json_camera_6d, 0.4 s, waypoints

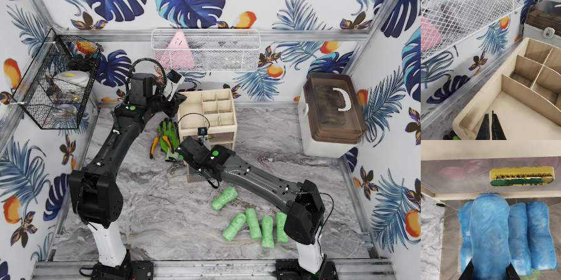R -24 71 872, -7 -3 100, 100 -6 7, 27. L -99 -150 881, 63 -28 72, 69 63 -36, 5. Camera 944, 1 -56 -83
{"right": {"position": [-0.024, 0.071, 0.872], "rotation": [-0.061, -0.997, -0.037, 0.996, -0.063, 0.065], "gripper": 0.027}, "left": {"position": [-0.099, -0.150, 0.881], "rotation": [0.350, -0.729, -0.589, 0.690, 0.625, -0.364], "gripper": 0.005}}

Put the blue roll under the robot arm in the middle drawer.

{"right": {"position": [-0.035, 0.067, 0.869], "rotation": [-0.039, -0.998, -0.053, 0.993, -0.045, 0.112], "gripper": 0.022}, "left": {"position": [-0.101, -0.132, 0.900], "rotation": [0.360, -0.778, -0.515, 0.696, 0.592, -0.406], "gripper": 0.005}}
